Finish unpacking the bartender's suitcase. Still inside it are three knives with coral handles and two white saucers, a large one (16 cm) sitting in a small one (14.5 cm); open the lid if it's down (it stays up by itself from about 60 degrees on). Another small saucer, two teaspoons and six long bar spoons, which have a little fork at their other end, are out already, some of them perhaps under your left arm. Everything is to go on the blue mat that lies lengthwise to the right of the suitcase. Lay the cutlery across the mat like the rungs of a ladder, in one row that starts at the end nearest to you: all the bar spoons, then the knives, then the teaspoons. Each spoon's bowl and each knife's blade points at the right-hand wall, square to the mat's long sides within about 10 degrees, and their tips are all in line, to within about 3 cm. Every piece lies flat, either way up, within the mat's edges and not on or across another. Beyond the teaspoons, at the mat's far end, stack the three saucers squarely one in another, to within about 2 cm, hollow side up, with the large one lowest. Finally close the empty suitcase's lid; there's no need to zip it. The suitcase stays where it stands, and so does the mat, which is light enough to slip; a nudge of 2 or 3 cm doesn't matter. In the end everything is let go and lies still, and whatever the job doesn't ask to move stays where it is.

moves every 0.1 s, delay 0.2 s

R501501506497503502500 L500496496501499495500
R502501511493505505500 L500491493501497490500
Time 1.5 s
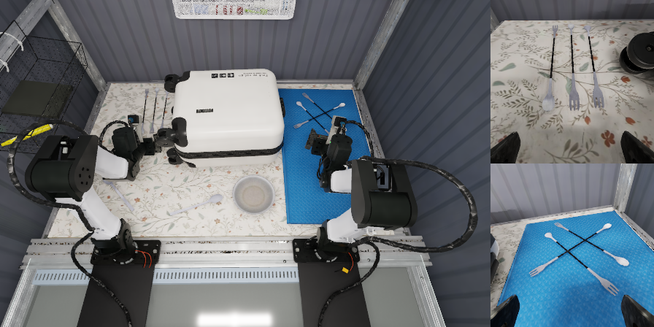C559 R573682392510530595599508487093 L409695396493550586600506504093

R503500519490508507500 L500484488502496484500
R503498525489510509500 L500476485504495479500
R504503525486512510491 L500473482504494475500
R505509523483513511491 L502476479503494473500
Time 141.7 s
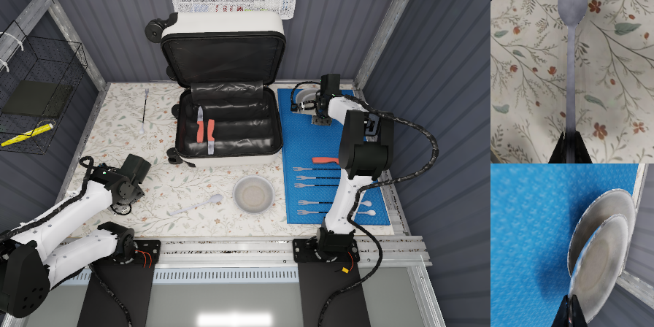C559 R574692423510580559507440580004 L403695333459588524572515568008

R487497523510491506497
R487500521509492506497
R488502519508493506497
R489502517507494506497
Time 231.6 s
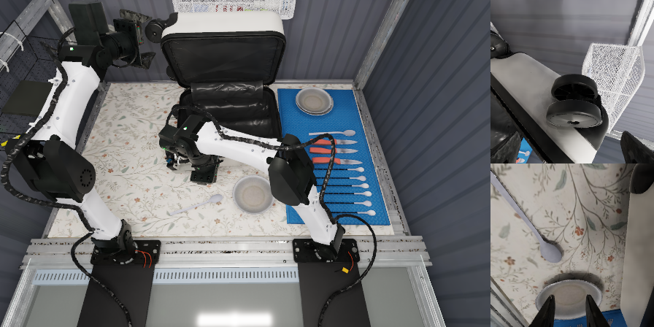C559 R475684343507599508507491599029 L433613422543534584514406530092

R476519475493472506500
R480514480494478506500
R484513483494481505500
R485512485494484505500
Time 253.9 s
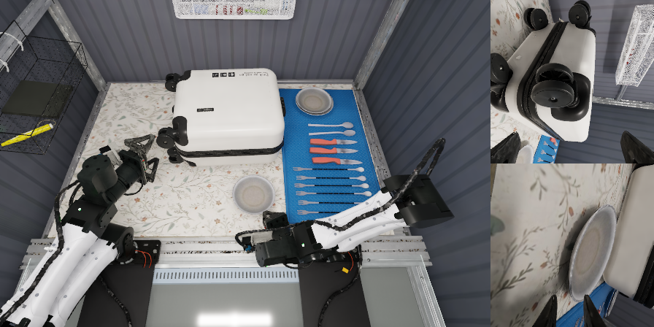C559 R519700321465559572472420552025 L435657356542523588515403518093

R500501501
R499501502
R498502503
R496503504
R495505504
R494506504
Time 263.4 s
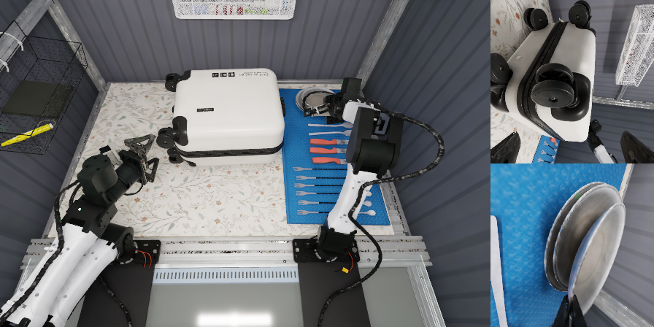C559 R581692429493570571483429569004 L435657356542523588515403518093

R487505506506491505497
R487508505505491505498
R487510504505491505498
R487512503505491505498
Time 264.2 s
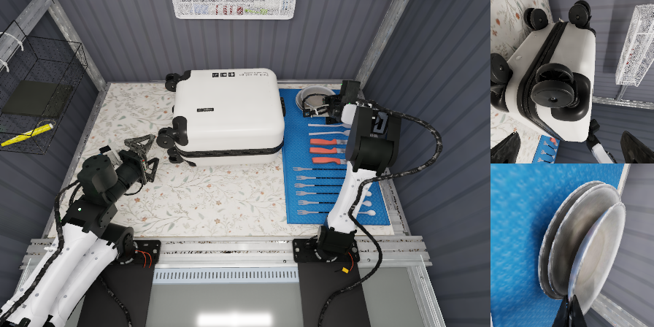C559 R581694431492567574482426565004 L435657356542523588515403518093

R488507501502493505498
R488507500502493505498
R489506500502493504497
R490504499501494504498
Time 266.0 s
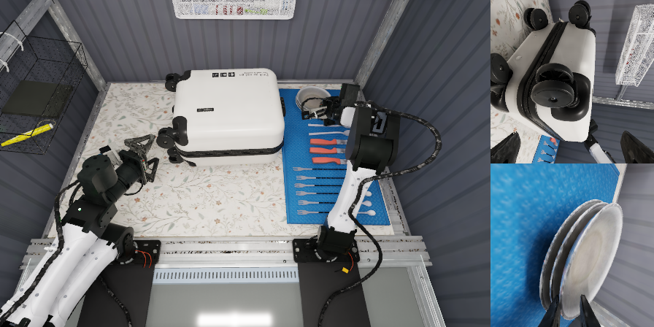C559 R578696432484564575481423561019 L435657356542523588515403518093

R502498493
R503496488
R505492479
R506484472
R507470471
R506461472
R505458472
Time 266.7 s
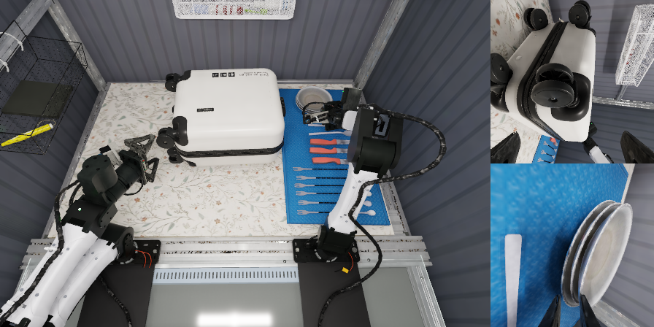C559 R579696426484566574482425563019 L435657356542523588515403518093

R503459469
R502461466496500501500
R502462464495500501500
R500477472494500501500
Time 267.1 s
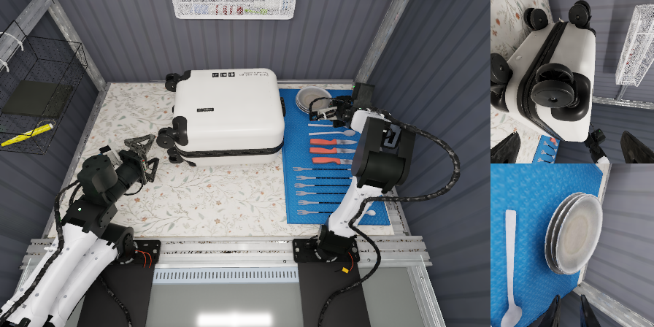C559 R582681420485562577481421559019 L435657356542523588515403518093

R499490481495499501500
R498501489495499501500
R498502492496500501500
R499500494497500501500
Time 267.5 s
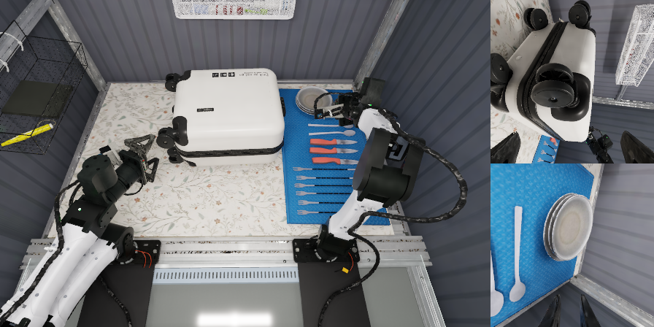C559 R582673414485563576481422560019 L435657356542523588515403518093

R500499495
R500498496
R500495498
R500494500
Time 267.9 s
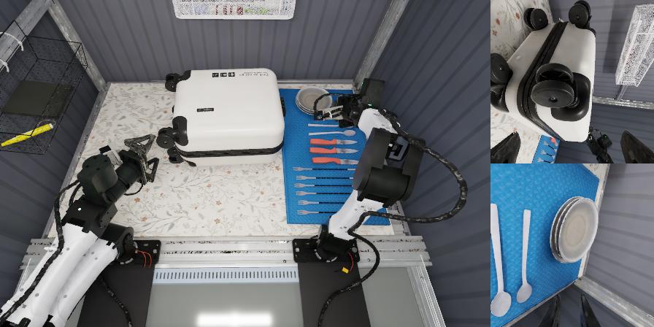C559 R582675412484565574481424563019 L435657356542523588515403518093

R500493501
R501493502
R500495502
R500498501
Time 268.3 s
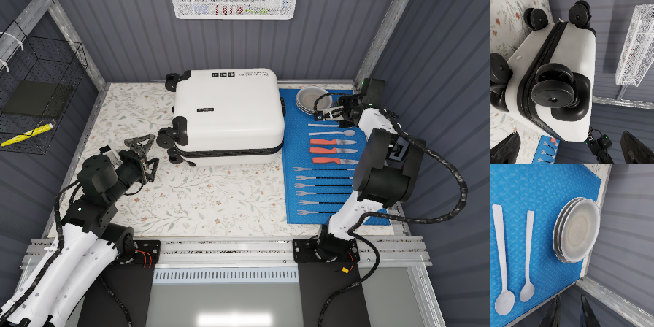C559 R582674412484566574482425563019 L435657356542523588515403518093

hold
hold
hold
hold
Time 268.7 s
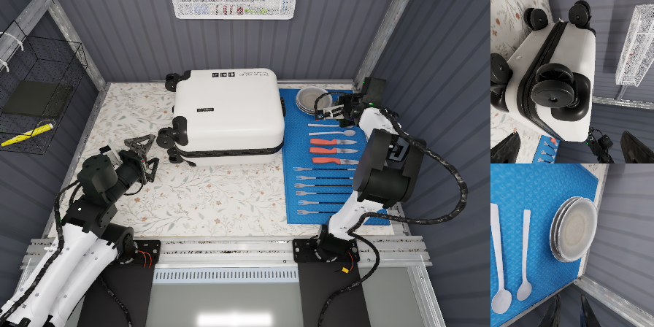C559 R582673412484565574482424562019 L435657356542523588515403518093

hold
hold
hold
hold
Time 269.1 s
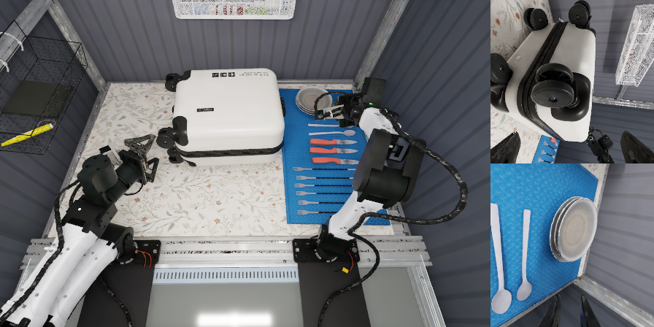C559 R582673412484565574482424562019 L435657356542523588515403518093

hold
hold
hold
hold
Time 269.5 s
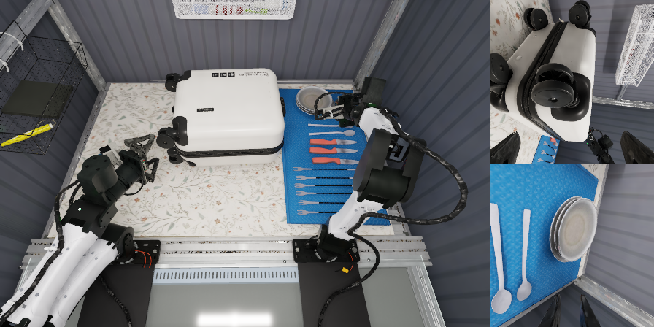C559 R582673412484565574482424562019 L435657356542523588515403518093

hold
hold
hold
hold
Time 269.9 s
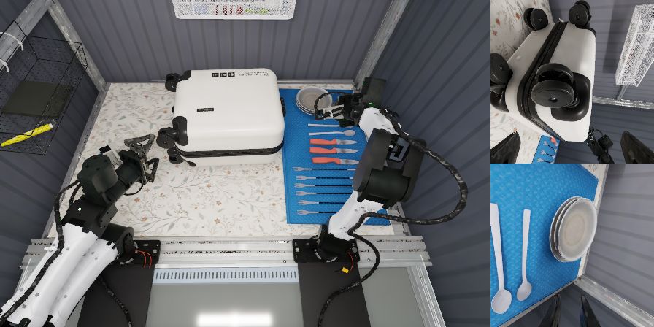C559 R582673412484565574482424562019 L435657356542523588515403518093

done
